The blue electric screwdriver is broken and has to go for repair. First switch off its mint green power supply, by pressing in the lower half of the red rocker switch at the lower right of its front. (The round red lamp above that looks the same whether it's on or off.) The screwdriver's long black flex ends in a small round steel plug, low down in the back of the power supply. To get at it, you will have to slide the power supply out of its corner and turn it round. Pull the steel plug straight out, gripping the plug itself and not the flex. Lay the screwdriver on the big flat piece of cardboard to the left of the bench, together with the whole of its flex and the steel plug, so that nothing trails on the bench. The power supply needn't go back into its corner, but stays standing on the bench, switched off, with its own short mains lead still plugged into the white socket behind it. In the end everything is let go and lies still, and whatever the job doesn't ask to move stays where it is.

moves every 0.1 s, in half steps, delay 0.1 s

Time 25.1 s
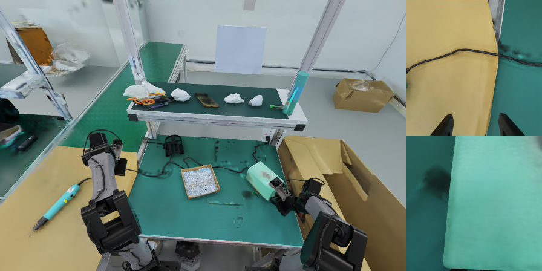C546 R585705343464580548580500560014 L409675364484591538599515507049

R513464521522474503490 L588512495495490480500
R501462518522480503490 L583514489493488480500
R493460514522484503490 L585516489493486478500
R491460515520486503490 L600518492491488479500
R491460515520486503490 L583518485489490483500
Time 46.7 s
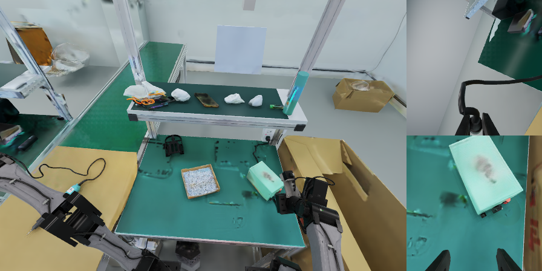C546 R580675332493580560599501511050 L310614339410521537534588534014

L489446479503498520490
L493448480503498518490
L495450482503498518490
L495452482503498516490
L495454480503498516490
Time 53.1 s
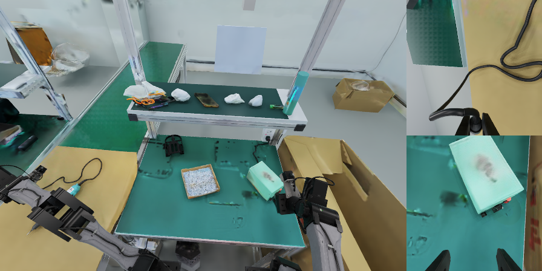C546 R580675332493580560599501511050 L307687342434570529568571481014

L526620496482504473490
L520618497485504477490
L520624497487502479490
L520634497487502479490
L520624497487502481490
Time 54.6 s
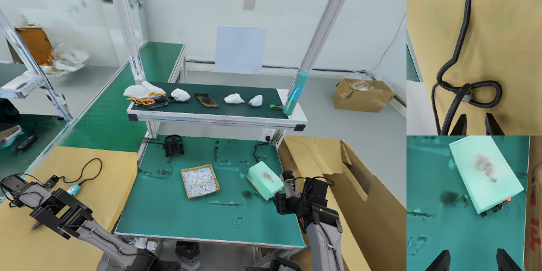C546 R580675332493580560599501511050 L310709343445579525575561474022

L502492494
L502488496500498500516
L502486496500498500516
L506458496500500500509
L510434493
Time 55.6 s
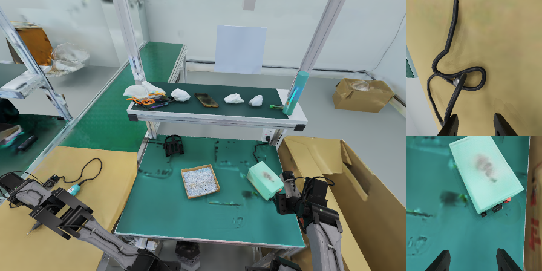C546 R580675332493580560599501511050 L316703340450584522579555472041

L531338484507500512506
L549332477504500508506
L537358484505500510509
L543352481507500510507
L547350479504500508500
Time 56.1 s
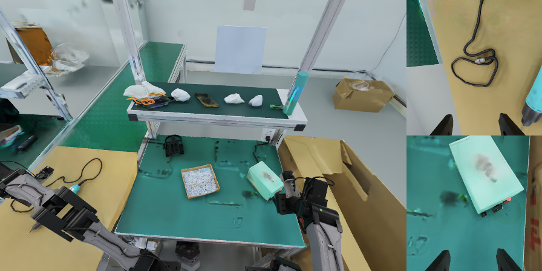C546 R580675332493580560599501511050 L322682337448582522578557473053

L539380484504500506500
L525400488504500508500
L516430493504500508500
L510450497504500508500
L506452500504500508500
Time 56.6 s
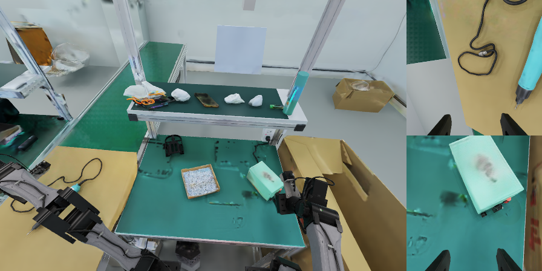C546 R580675332493580560599501511050 L327671335448582522578557473055

L504450500507500510500
L502454500504500508500
L500458500504500508500
L498474502504500506500
L500490500
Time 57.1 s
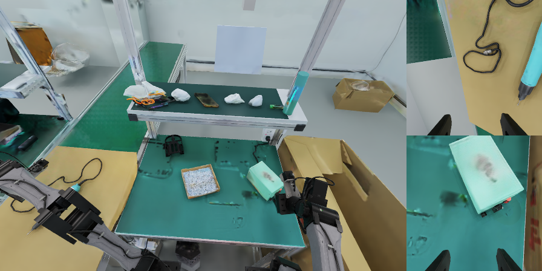C546 R580675332493580560599501511050 L327665334445580523576559474055

hold
L498508502
L498508502
L498508502
L498508502
L498508502
L498508502
L498508502
L498508502
L498508502
L498508502
L498506502
L498506502
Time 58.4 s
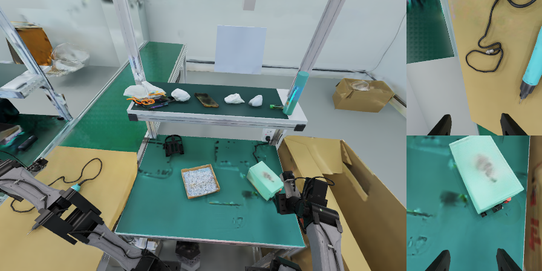C546 R580675332493580560599501511050 L327664334444580524575560474055

hold
hold
L500504500
L500504500
L500504500
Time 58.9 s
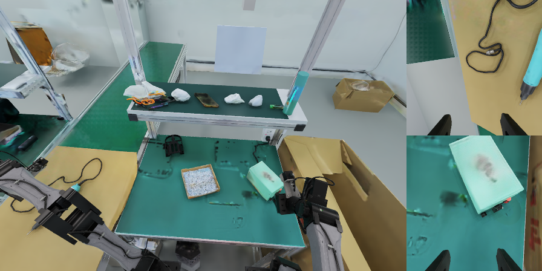C546 R580675332493580560599501511050 L327664335444579524575561474055

hold
hold
hold
hold
hold
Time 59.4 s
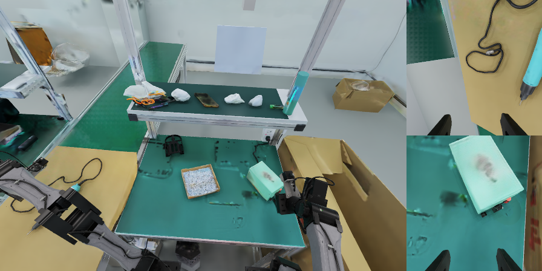C546 R580675332493580560599501511050 L327664335444580524575561474055

hold
hold
hold
hold
hold
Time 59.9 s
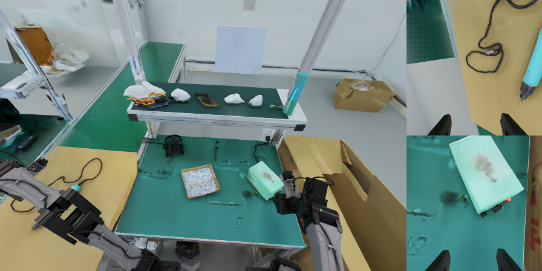C546 R580675332493580560599501511050 L327664335444580524575561474055

done
